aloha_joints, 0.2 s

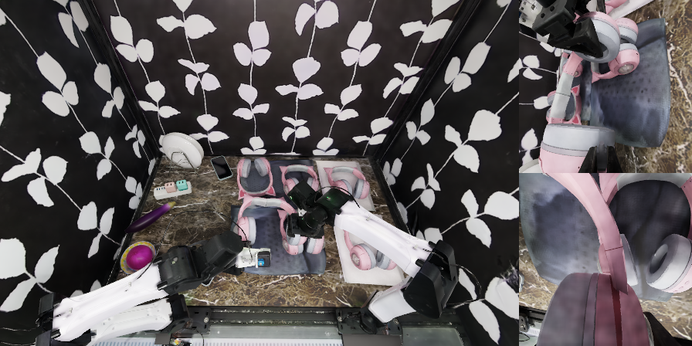R joints 43 89 78 -66 -2 42, 233 -83 170, 14 19 -97, 2 -98 -19, 58. L joints -64 51 50 -43 -17 43, 163 85 233, 56 -50 -66, -77 -3 -64, 10. Camera -109 58 897, 64 -1 -77, 0 -100 2
[-1.113, 0.885, 0.876, -0.743, -0.296, 0.745, 0.11, 0.746, 1.551, 1.355, -1.146, -0.038, 0.734, 0.63]

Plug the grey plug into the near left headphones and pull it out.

[-1.113, 0.883, 0.874, -0.743, -0.295, 0.746, 0.00, 0.746, 1.551, 1.355, -1.144, -0.040, 0.735, 0.19]
